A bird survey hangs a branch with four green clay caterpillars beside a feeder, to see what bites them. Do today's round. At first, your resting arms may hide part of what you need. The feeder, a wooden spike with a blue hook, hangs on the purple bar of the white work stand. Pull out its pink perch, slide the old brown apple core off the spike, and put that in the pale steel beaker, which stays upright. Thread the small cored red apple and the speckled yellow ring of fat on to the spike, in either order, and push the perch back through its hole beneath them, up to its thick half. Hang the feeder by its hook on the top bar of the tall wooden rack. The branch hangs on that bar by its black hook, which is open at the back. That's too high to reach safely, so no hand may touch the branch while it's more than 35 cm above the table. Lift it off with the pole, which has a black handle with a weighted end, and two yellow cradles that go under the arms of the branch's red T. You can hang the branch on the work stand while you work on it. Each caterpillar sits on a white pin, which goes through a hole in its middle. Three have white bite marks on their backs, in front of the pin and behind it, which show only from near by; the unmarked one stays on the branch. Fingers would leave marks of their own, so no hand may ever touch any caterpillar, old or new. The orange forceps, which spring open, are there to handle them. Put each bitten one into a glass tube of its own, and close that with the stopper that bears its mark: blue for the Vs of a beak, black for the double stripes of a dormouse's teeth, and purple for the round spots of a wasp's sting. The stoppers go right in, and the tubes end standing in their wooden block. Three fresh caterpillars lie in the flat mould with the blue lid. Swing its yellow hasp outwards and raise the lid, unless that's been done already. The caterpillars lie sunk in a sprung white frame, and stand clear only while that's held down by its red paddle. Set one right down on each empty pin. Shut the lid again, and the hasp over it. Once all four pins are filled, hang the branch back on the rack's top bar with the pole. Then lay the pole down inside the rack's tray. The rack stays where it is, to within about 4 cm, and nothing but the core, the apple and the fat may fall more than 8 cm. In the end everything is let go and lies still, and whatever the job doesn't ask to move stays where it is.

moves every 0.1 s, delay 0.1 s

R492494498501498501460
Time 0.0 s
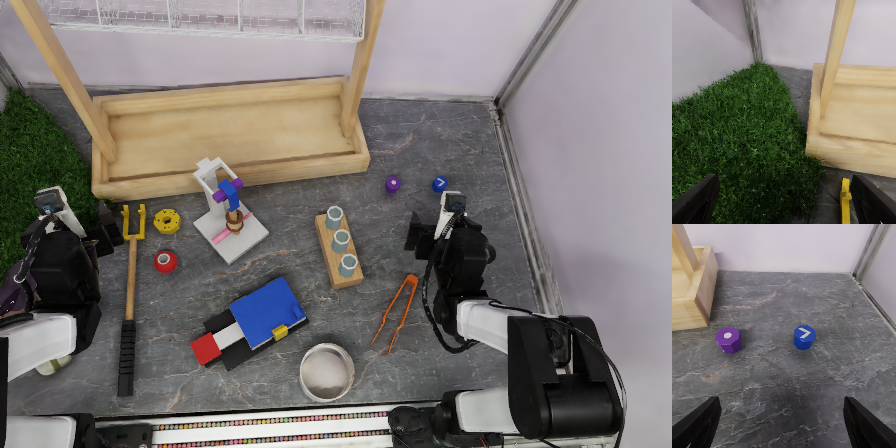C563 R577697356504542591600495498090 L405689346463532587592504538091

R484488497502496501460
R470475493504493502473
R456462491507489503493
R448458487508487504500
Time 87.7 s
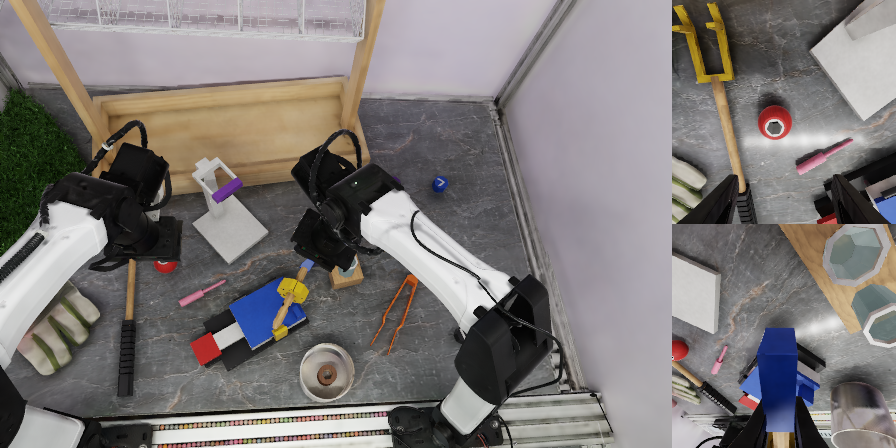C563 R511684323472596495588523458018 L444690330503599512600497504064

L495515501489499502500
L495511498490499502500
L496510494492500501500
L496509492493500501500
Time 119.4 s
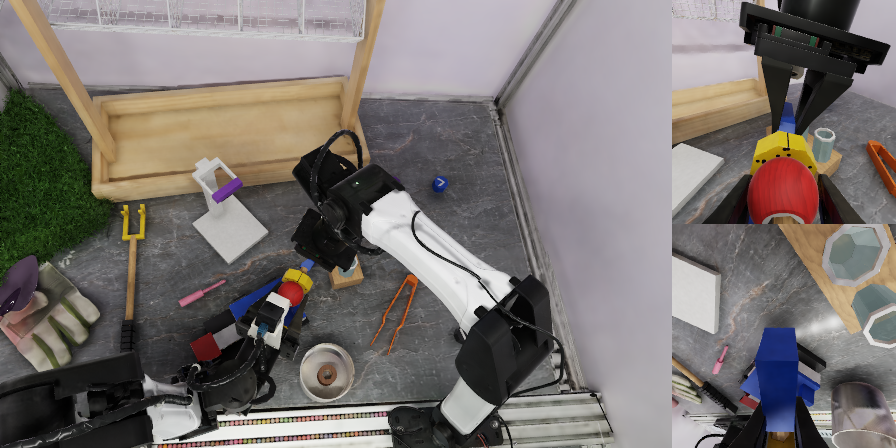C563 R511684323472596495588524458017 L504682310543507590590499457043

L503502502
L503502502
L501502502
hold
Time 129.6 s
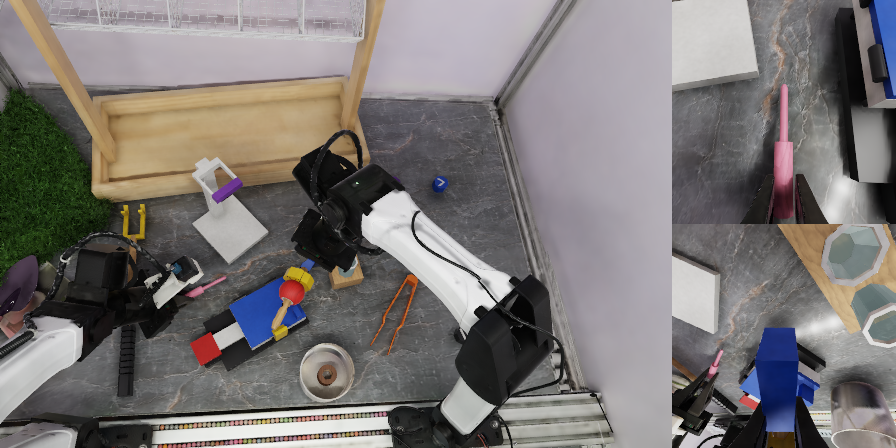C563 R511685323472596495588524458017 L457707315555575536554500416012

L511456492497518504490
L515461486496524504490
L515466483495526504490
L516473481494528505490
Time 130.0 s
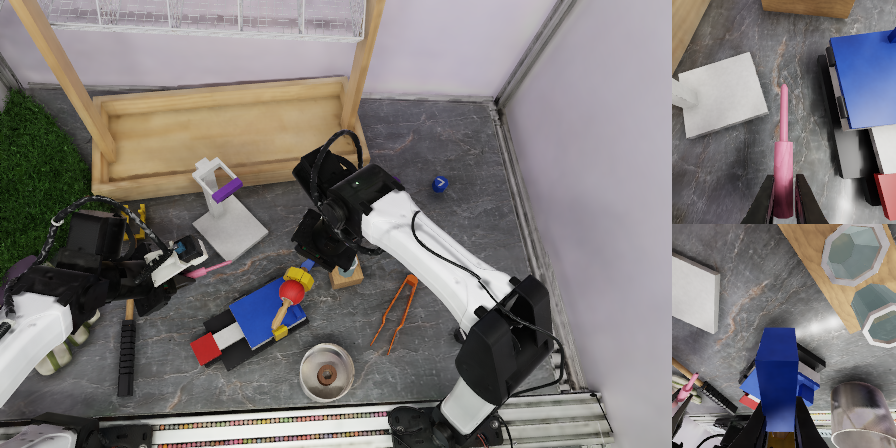C563 R511685323472596495588524458017 L460691319558576529540505408012

L515476480494528505490
L515477481495528505490
L515478481495528504490
L515481482495528504490
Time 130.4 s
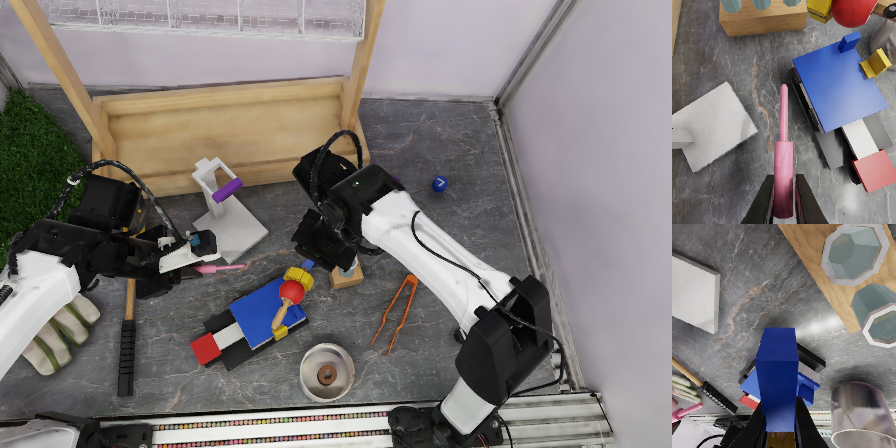C563 R511685323472596495588524458017 L466681318559580511511505401012

L514483482495528504490
L513485482495528504490
L512487482495528504490
L512491482495527504490
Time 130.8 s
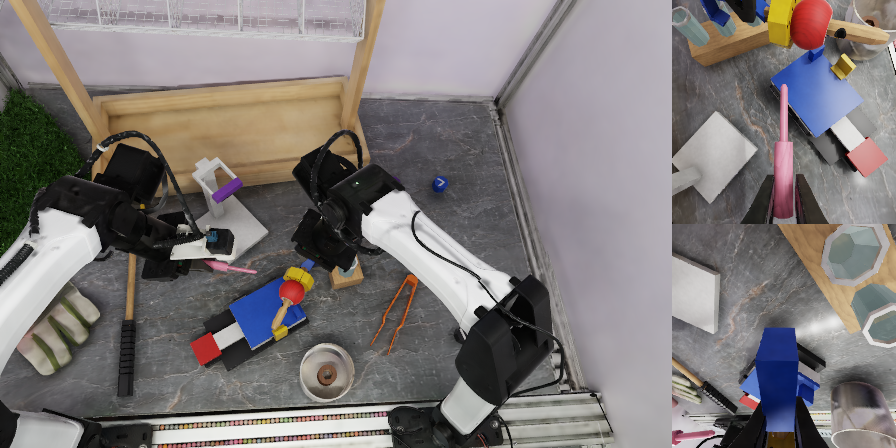C563 R511685323472596495588524458017 L472676319556583495484505401012

L510494482495526505490
L510498480495521504490
L509500480496515504490
L507501480496510504490
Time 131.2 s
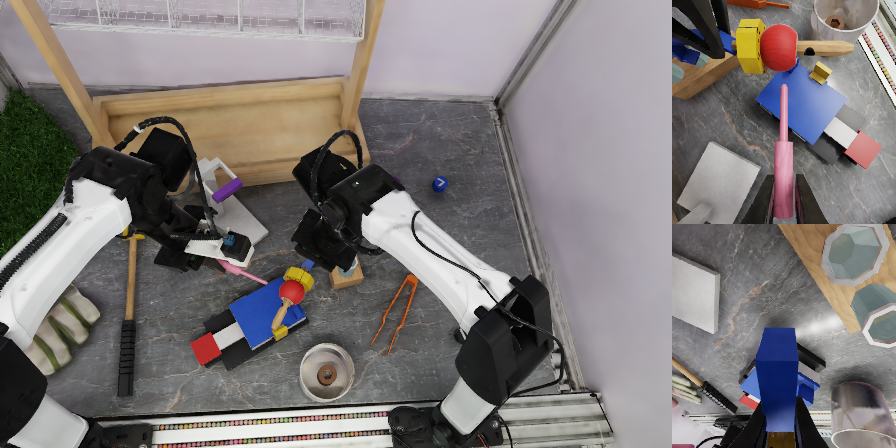C563 R511685323472596495588524458017 L477675317552584483464504407012

L504500484496506504490
L503500488497503503490
L502501489497501503490
L503501489497500503490
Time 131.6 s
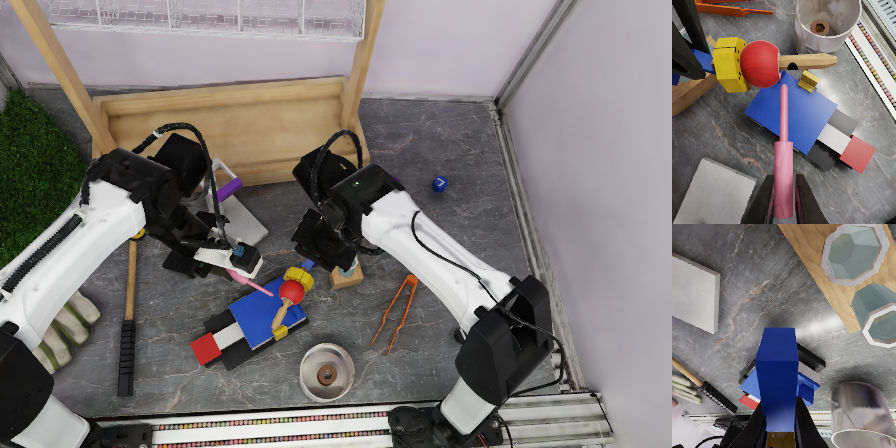C563 R511685323472596495588524458017 L480676315550584479457503410012

L504502489497500502490
L505503490497499502490
L503503491497499502490
L500502492497499502490
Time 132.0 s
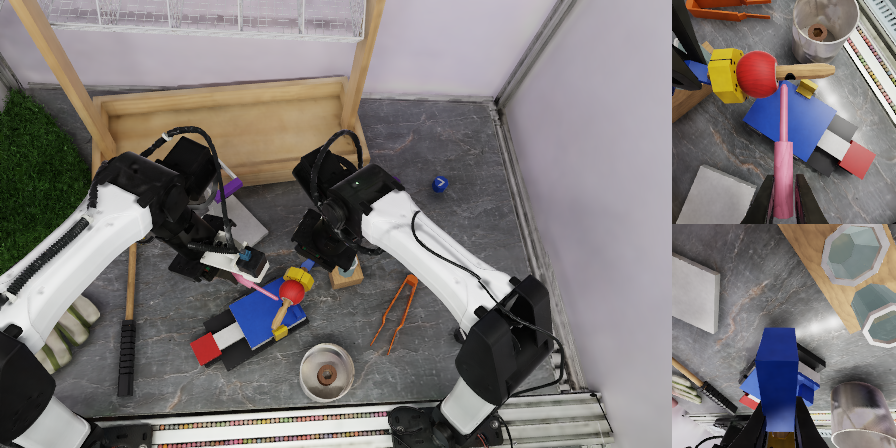C563 R511685323472596495588524458017 L483676313549584478456503410012

L498501493497499502490
L497501493497499502490
L497501493497499502490
L497501493497499502490
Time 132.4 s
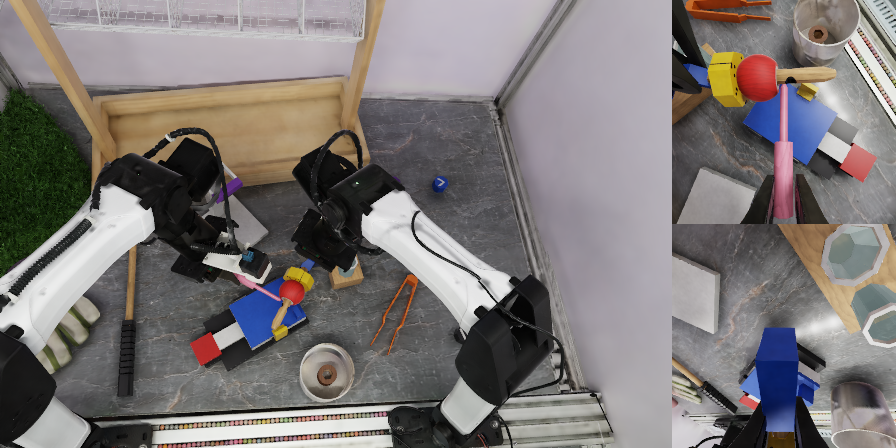C563 R511685323472596495588524458017 L483676313549584478457502410012

L497501493498499502490
L497500494
L498499495
L498497497
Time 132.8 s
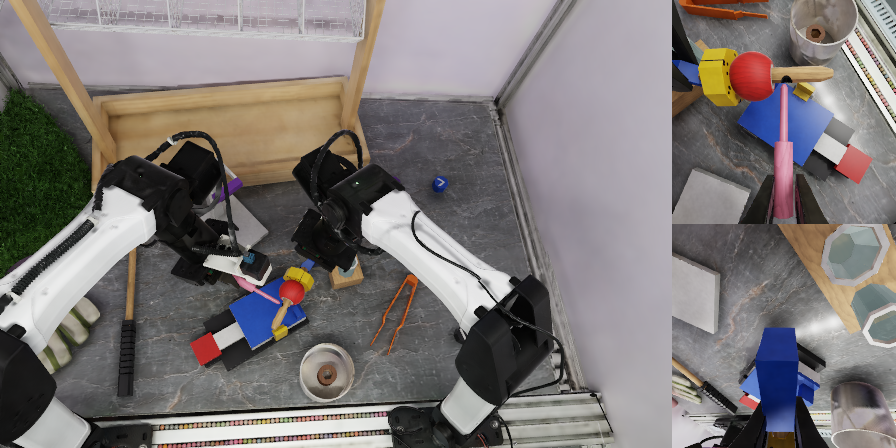C563 R511685323472596495588524458017 L483677312548584477457500410012

L498497498
L499497498
L499498499
hold
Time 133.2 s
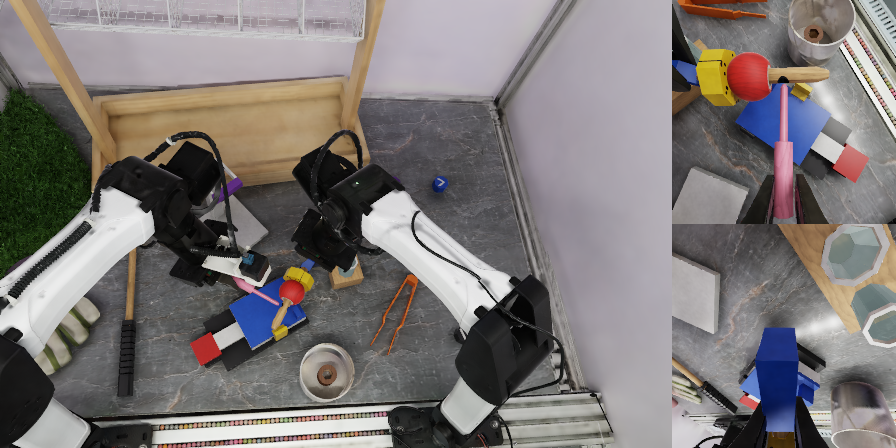C563 R511685323472596495588524458017 L483676311548585477457500409012

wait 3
L501502502
L501503502
L501503502
L501503502
L502502503
L502502503
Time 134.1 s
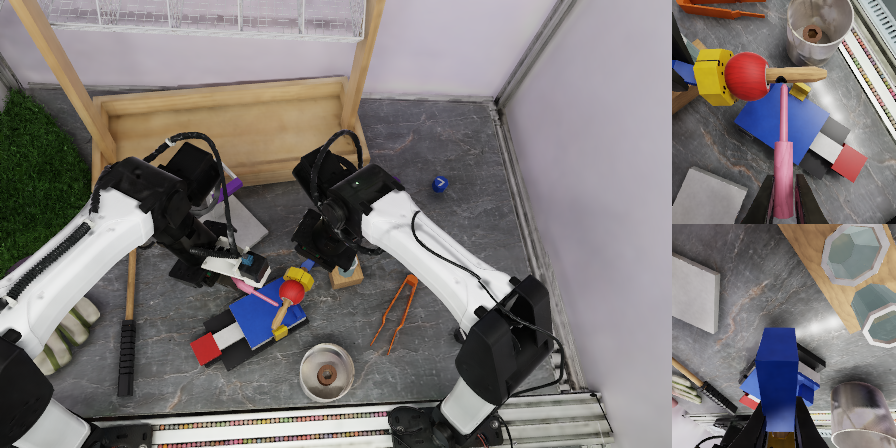C563 R511685323472596495588524458017 L482677311548585477457499409012

L503502502
L505503501
L507503500
L507504499
L507504499
L507504498
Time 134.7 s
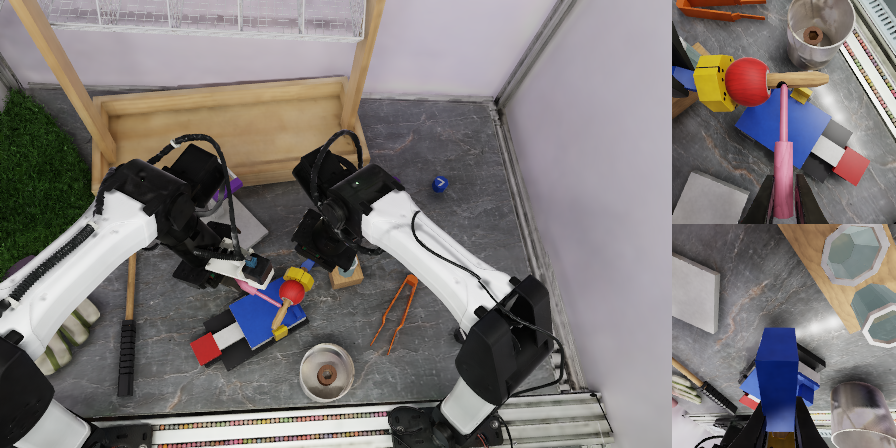C563 R511685323472596495588524458017 L484677311548585477457500410012

L508503498
L508503497
L505502498
L503501499
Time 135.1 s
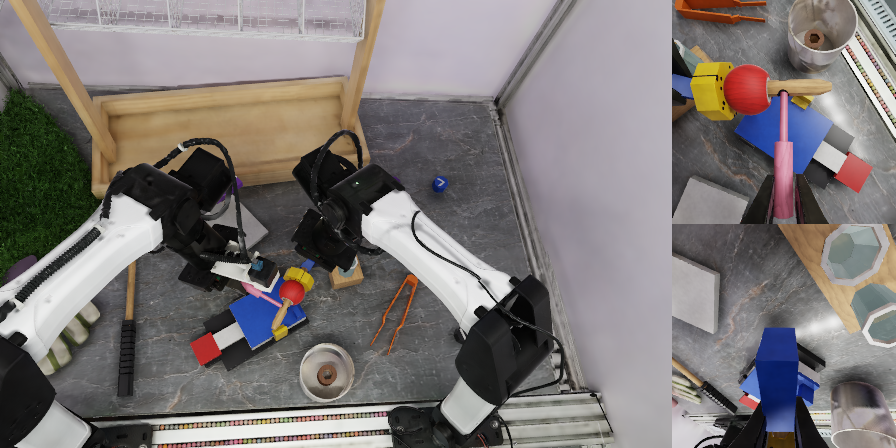C563 R511685323472596495588523458017 L486678310548585477457500410012

hold
hold
L506502499
L512503498500498500490
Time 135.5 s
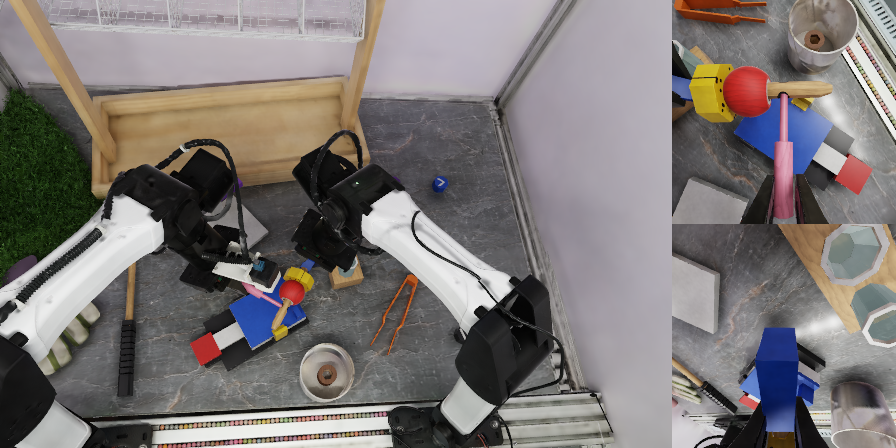C563 R511685323472596495588523458017 L486678310548585477457500410012

L515504495
L515504495
L511503497
L509502498
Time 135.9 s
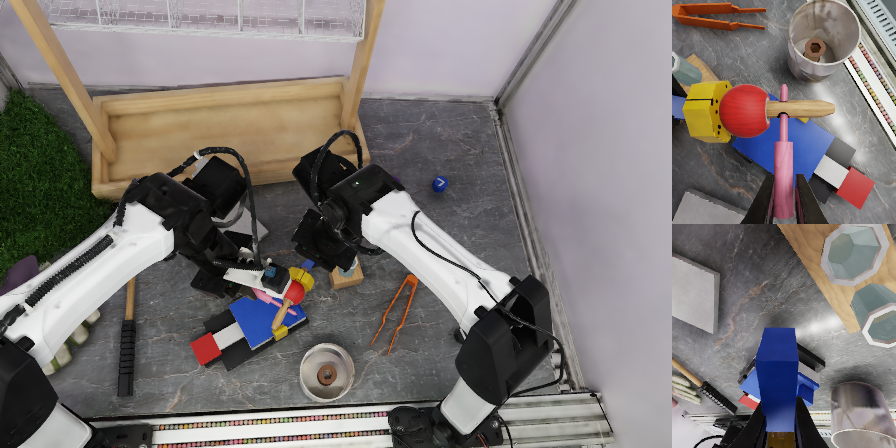C563 R511685323472596495588523458017 L491679308548585477457499410012

L508501498
L508502497500500500490
L506501498
L506501498
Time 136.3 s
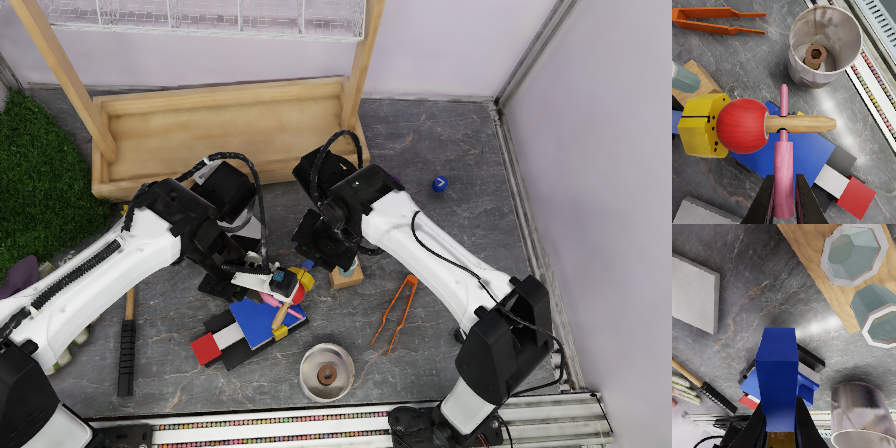C563 R511685323472596495588523458017 L493680307548585477457499409012

L506502497
L506502497
L504502498
L502501499
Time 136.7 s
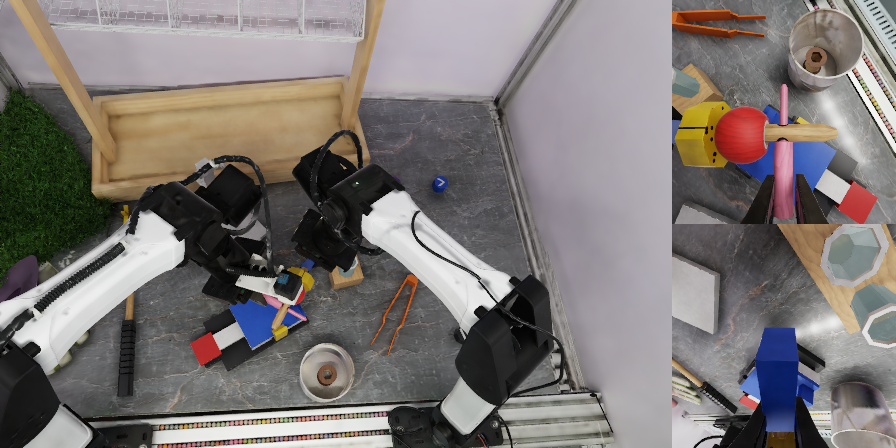C563 R511685323472596495588523458017 L494680306548585477457500409012

hold
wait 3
L501500499500500499521
L501500499500501499521
L501500499500501499517
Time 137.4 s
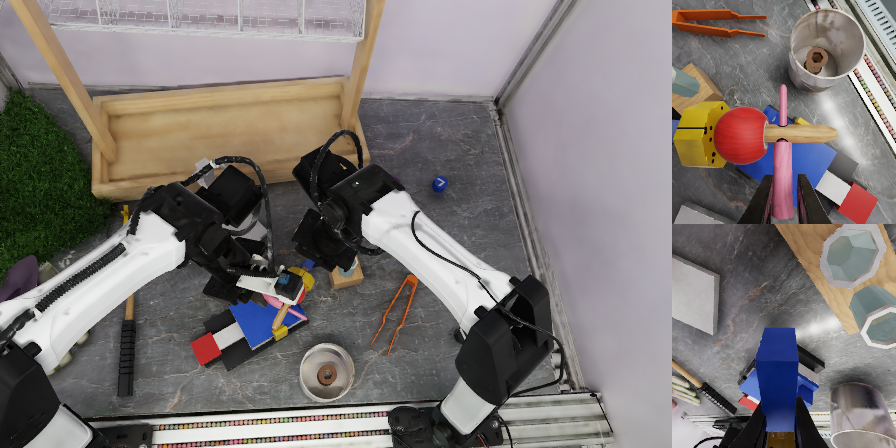C563 R511685323472596495588523458017 L495681305547585477458499409031

L501498501
L501498502
L501498502
L496491505
L491483508501499499500
L486475512501495500500
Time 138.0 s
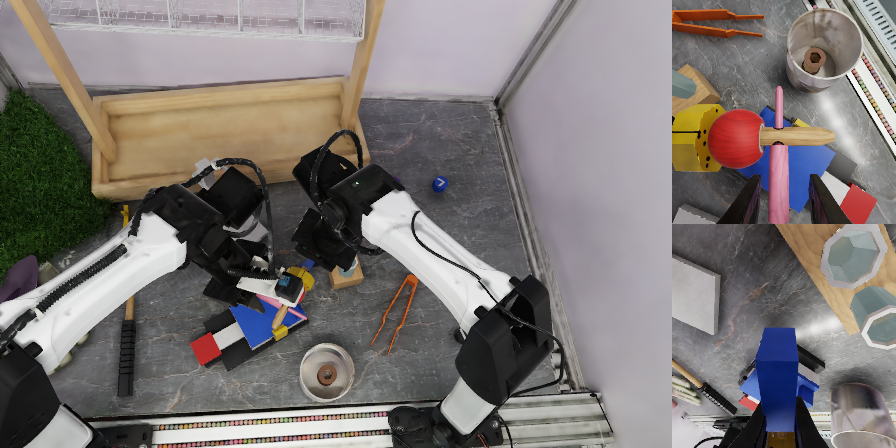C563 R511685323472596496588523458017 L494680306547585477457499410032

L482471516501490500500
L481474516502484501500
L481477516502480502500
L484482515503476503500
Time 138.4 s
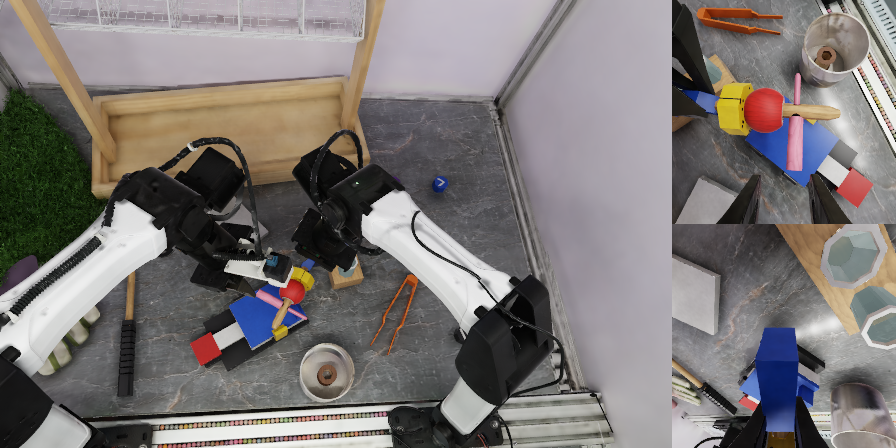C563 R511685323472596496588523458017 L490673311551585483466502406032

L486487516503474503500
L489493513503473504500
L492495513504472504500
L494497512504471504500
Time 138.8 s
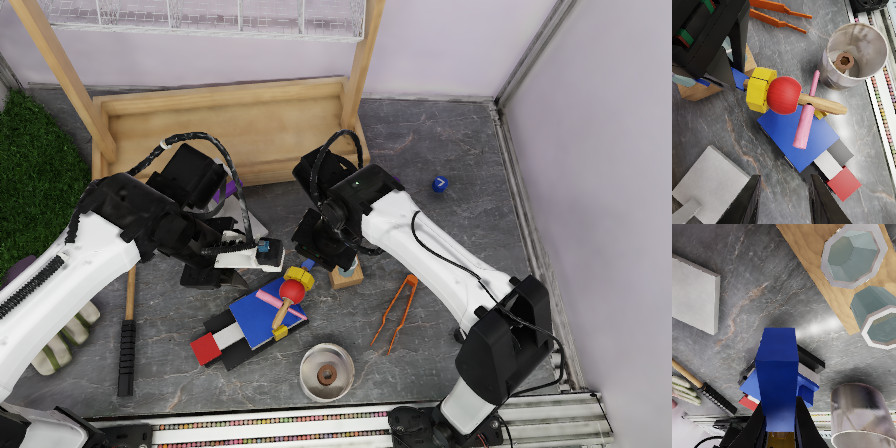C563 R511685323472596495588523458017 L486669313551586498491503400032

L496497511505471503500
L498497509506470503500
L499497510506470502500
L500498509507469502500
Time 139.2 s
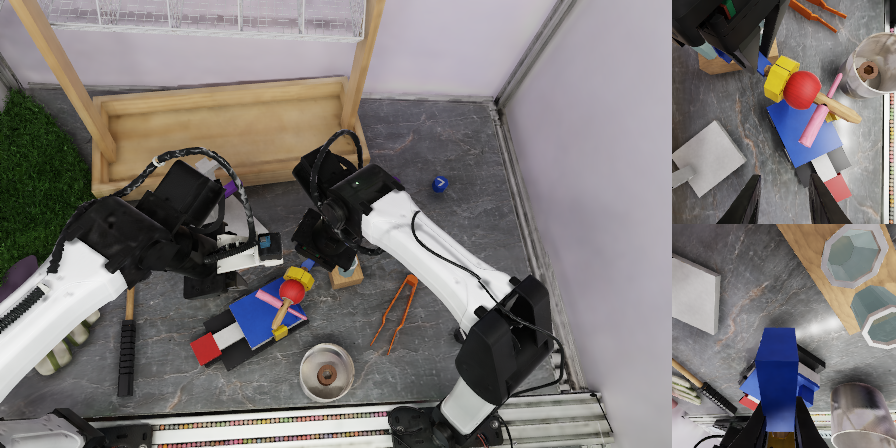C563 R511685323472596495588523458017 L485668312547588512515505401032

L501498508507468502500
L502500505507468502500
L503499505508467501500
L504500503508467501500
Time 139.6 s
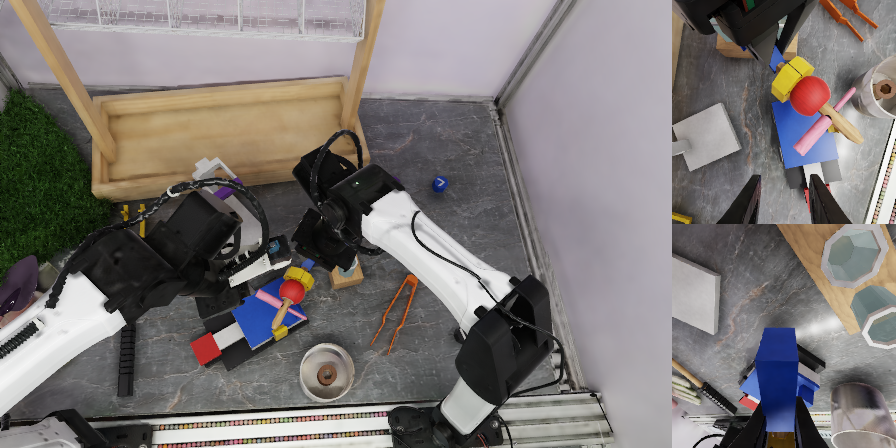C563 R511685323472596495588523458017 L487669309540589523536508407032

L505500502508466501500
L506501499509466500500
L506502497509465500500
L507505494509465500500
